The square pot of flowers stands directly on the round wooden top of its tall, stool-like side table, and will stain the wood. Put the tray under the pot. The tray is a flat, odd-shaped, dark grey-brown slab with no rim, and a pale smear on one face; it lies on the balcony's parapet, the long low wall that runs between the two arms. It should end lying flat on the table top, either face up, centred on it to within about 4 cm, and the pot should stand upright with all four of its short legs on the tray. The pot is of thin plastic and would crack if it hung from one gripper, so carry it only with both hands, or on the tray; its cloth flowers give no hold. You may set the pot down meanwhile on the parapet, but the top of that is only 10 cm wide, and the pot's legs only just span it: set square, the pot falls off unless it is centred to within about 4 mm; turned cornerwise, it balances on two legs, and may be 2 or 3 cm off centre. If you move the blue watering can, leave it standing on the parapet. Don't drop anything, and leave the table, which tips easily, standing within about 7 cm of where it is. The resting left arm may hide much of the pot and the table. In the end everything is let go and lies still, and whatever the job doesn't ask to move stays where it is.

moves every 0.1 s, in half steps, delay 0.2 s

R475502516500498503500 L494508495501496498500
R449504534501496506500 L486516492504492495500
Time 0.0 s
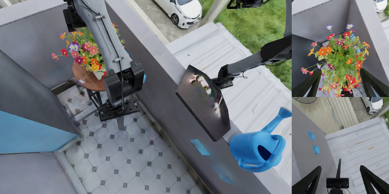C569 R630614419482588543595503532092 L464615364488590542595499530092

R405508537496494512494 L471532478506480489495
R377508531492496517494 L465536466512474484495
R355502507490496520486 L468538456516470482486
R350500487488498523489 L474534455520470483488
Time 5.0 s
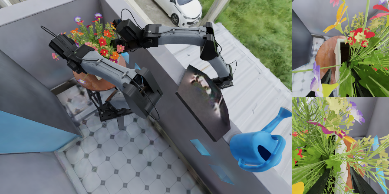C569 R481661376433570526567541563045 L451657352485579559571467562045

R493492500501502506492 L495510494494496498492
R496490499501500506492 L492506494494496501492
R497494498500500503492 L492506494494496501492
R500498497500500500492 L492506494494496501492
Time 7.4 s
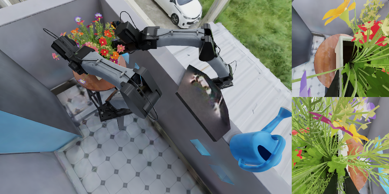C569 R479662375432568527566541563011 L452660352486582556569468565008

R568362529500528507500 L539376564514524505500
R577342537504536511506 L545362581519530504500
R587342540506542512500 L553366590520536503500
R588348539506546512500 L558374593517540500500
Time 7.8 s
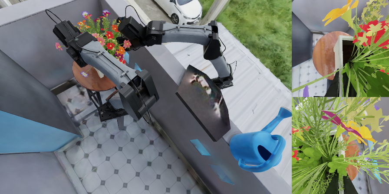C569 R487654377438572530573540555008 L458649356492585551576472559008

R590358540506546512500 L563384597518542499500
R591364545509548512500 L566392602518542499500
R593380549510548513500 L573408607518542499500
R595396553509548514500 L579422609518542499500
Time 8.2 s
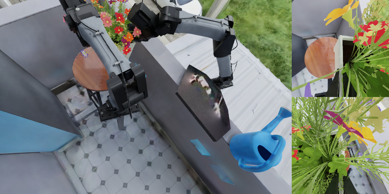C569 R502639382448573545585539536008 L468634369506585552587471539008

R596414555509546512500 L584442608517540498500
R600430553507544510500 L590456607514540495500
R600444553507540510500 L593470602512536494500
R599450554509538512500 L595476601510534493500
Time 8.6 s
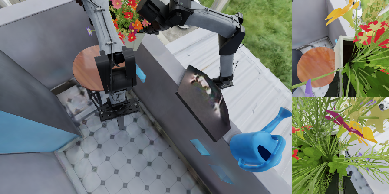C569 R516631391462572558592538513008 L480626386518584551594471515008

R591452548509530512500 L587480587510528493500
R582452547510524510500 L577478577512522491500
R564458538510516510500 L561486558510514493500
R553464532510510510500 L550492550510508493500
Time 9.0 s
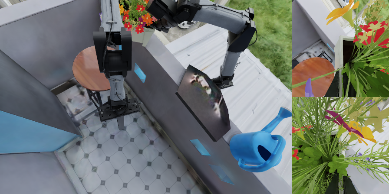C569 R531632399474572564592538495008 L495627402528584546595470496008

R536474522510506507500 L532502534509502492500
R525482514507502508500 L519512522506498492500
R516488509506500505500 L510522510502496491500
R512494507 L505528504499494492500
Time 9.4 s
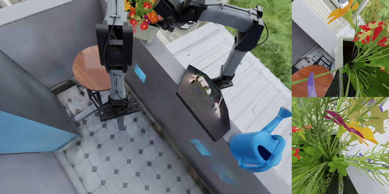C569 R537633402476570567591540490008 L502628409531582548595471488008

R512494504 L502526497495494494500
R512492504504498495500 L502526494492494494500
R512492504505498494500 L502526494492494494500
R510492503505498494500 L502526494492494494500
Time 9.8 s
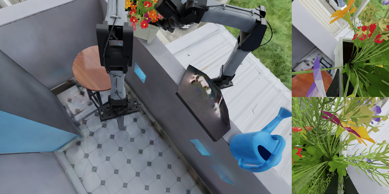C569 R538633403474569568589544490009 L503628410532580551595471486008

R510492503505498494500 L502524494492494494500
R512492504505498494500 L502526494490496493500
R512492504505498494500 L500524493489496494500
R510492503505498494500 L502524494491496496500
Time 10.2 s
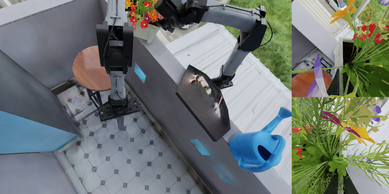C569 R538633403474569568589545489009 L503628410532579552595470487008

R508492503505498494500 L499524494491496496500
R508494503504500495500 L499522494491496496500
R505494504 L499520494491498498500
R505494504 L498518496493498500500
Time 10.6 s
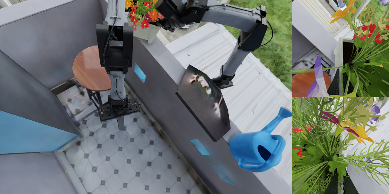C569 R539633403474569568589544490009 L504628410533579551594469487008

R502494504 L497516498
R500494503 L496512499
R500494503 L496510499
R499494502 L494510501
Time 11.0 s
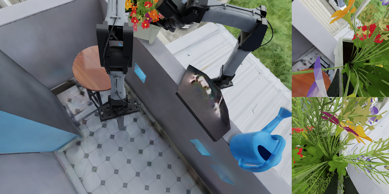C569 R539633404475569568590542491009 L504629410534579550594467489008

R499494502 L494508501
R499494502 L494508501
R499494502 L494508501
R498494503 L494508501
R498494503 L494508501
R499494502 L494508501
R497494500 L494508501
R497494500 L494508501
R496494502 L493506500
R496496502 L493508500
R496496502 L492508501
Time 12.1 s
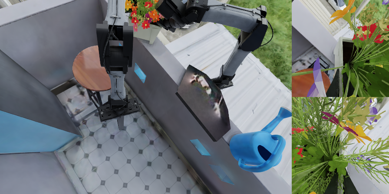C569 R540633404476569569591541491009 L505630410535579550593466489008

R496496502500500503535 L492508501499500504536
R496496502500500503535 L492506501499500504536
R495506496496498502517 L495488506506500502517
R493516490493494500500 L504454505516504499500
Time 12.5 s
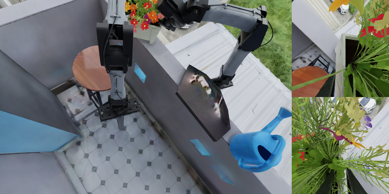C569 R540631405477566571590542490034 L503635409533583545594467492035

R493516490493494500500 L506448505518504499500
R493516490493494500500 L506450505518504499500
R496516492493494500500 L500436503516504499500
R498516493494496498500 L496430502511504498500
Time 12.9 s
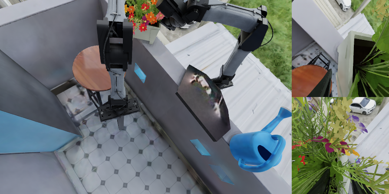C569 R540630405476566572590543490043 L503637409532584544594467494043

R502514494496496495500 L487420500509504502500
R505510496 L484416501508504503500
R506508499 L490412473514508518500
R504504501 L497416448519512534500
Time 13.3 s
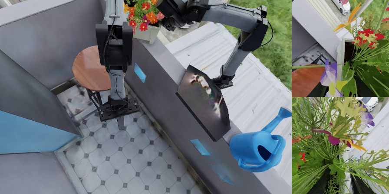C569 R539631404474567569589544490043 L501624408531582548595468493043

L511418406526516552500
L524396378539522564500
L539408357546530569506
L539436357545530571506
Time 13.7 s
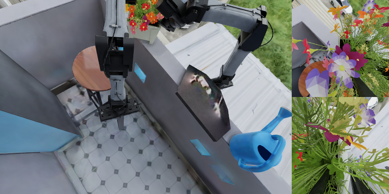C569 R539632404475568569590543491043 L501609398521580556598485485043

L553468372543538562507
L566484385542544557500
L583498395544554545505
L596504405542562537500
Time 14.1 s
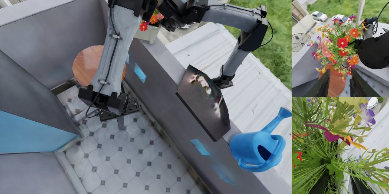C569 R539632404475568569590542491043 L514594371516563576591521463051

L606520412538564529500
L616532415536568525500
L619548414534564525505
L621560411531562526505
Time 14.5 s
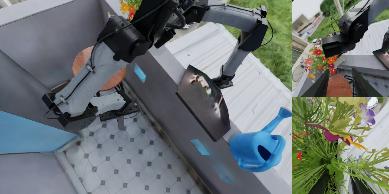C569 R539632404475568569590542491043 L533591350543543579567543440055

L615572406532558527500
L609580401534556525500
L597594397536550525500
L590604393538548526500
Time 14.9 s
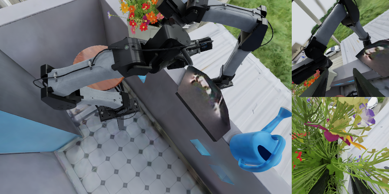C569 R539632404475568569590542491043 L554597333571533562537557427059

L574620391541544528500
L563628390544542528500
L547646390548540529500
L536656392553540530500
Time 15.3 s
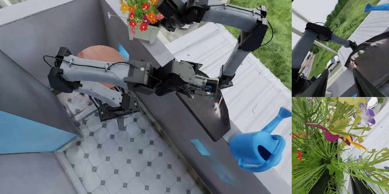C569 R539632404475568569590542491043 L568608316585527546516569430059

L514664401557540530500
L498670406561540528500
L481660428559536524500
L475656446559532524500
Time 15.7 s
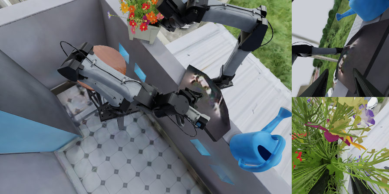C569 R539632404475568569590542491043 L576629296592526529494583445059

L482626477552524521500
L491606496546520519500
L504570508534512515500
L514552515524504515500
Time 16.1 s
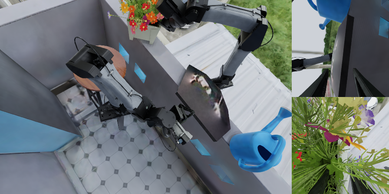C569 R539632404475568569590542491043 L574651286595525519481594471059

L510536510513502512500
L503528502508504509500
L500520497505504506500
L500522497504504508500
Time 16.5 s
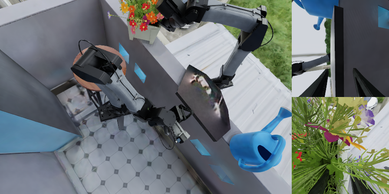C569 R539632404475568569590542491043 L576656288594527520477595481059

L497524498504502508500
L497522498504502508500
L497518498505502506500
L497514498504502505500
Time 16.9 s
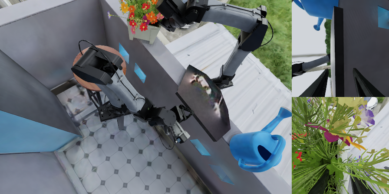C569 R539632404475568569590542491043 L576657288594527520476595482059

L497512498
L498508499
L498506499
L498504499
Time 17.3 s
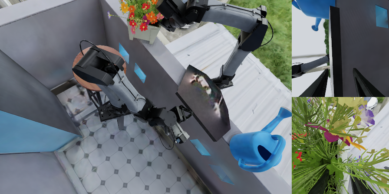C569 R539632404475568569590542491043 L576658288594529520474595483059

L497504500
hold
hold
hold
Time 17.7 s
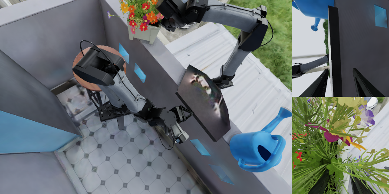C569 R539632404475568569590542491043 L576659288593529520474595484059

hold
L514498511498496499500
L529498522498492499500
L543494530498490499500
L552484531498490496500
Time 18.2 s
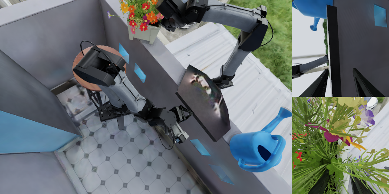C569 R539632404475568569590542491043 L576660289593530521473595484059

L555472526498490493492
L553468522497490490492
L545468516497492490494
L539470514497494490500
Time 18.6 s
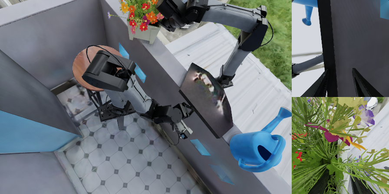C569 R539632404475568569590542491043 L581663294591533526471594483056

L531462508497496490483
L525454504497498490483
L522440501497498490460
L519424502497498488465
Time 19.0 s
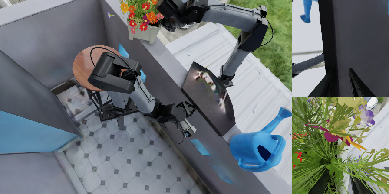C569 R539632404475568569590542491043 L585662296590533529471594482038

L520412500495498484488
L519414502495498484500
L518414503495498486500
L516406502495498486500
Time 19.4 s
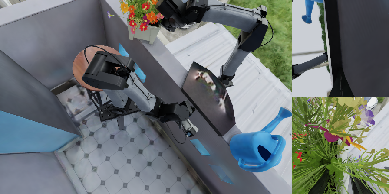C569 R539632404475568569590542491043 L585658296589534529470594483000

L517390500495498484500
L517380500495498484500
L516402502495498484500
L514426501495498484500
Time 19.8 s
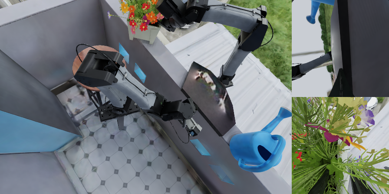C569 R539632404475568569590542491043 L585650296589535529468593483000

L510452503495498486500
L510458503496498489500
L510458503497498488500
L510458503497498488500
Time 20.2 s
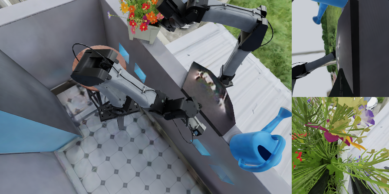C569 R539632404475568569590542491043 L586645296590534529470594482000

L508464503497498490500
L506470502498498493500
L502482501
L499496502
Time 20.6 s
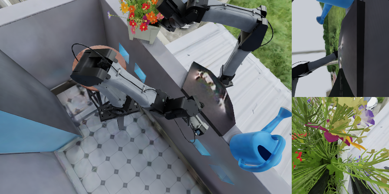C569 R539632404475568569590542491043 L587641296591531529474595481000

L499504502
L499504502
L499504502
hold
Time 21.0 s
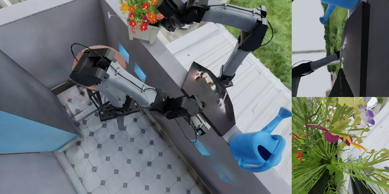C569 R539632404475568569590542491043 L587639296591529529475595481000

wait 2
L487512490502496497514
L476522482506492492508
L470540483510486490518
L465566494516480495513
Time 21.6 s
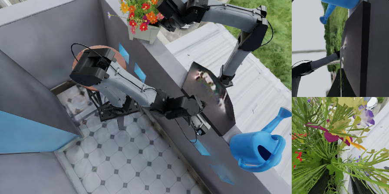C569 R539632404475568569590542491043 L587638295592527529478596481007

L471576506518476499521
L473582512520474503514
L476574515522476504517
L476570515522478504512
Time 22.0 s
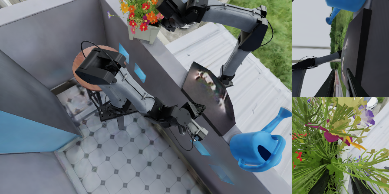C569 R539632404475568569590542491043 L585641292592516536490598482032

L478566516522480507514
L479568514524482508509
L482564514521484508507
L482566514522486511500
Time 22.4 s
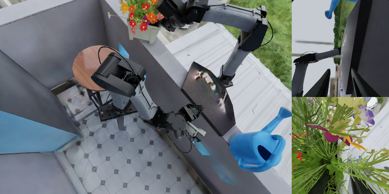C569 R539632404475568569590542491043 L585647293589508545499599486052

L487560518518490513500
L493558520515494514500
L492544517513498512500
L490538513510498513500
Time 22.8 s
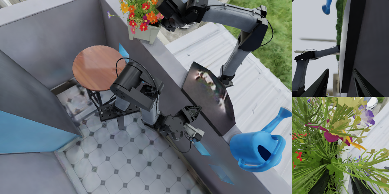C569 R539632404475568569590542491043 L585652294586504551501600490057

L487530508510500513500
L485528506509500512500
L486528505507500510500
L485528506507500510500
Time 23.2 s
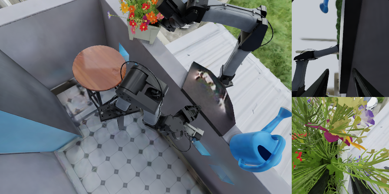C569 R539632404475568569590542491043 L586654295585503552501600492057

L489522504506500509500
L493512502504500505500
L497506500
L498506499
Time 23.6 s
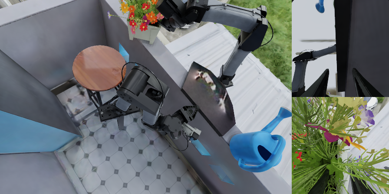C569 R539632404475568569590542491043 L584657295585505552497600495057

hold
hold
hold
hold
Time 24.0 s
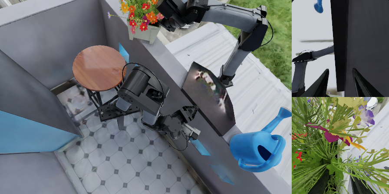C569 R539632404475568569590542491043 L584658296585506552496600496057

L506498505
L513498510
L519498514
L524496515
L526492509
L526488502498504496500
L524484498496504495495
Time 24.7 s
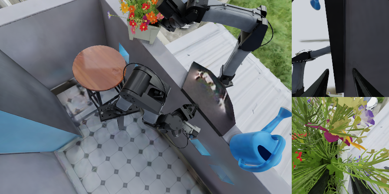C569 R539632404475568569590542491043 L585659299584507554494600497057

L522482497498504493495
L521482496498502493491
L518484496498502493491
L516484495496502495491
